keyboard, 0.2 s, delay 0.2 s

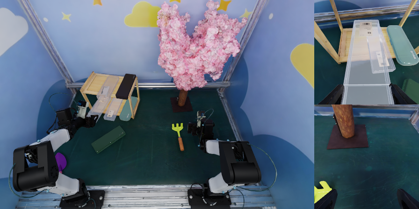R 255 810 511, 4 54 84, 100 -5 -1, 92. L -383 751 531, 26 53 81, 96 -6 -27, 71. Camera 885, 0 77 63, 100 -1 0

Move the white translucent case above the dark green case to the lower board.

L> a2 f12 w17 q1 x40
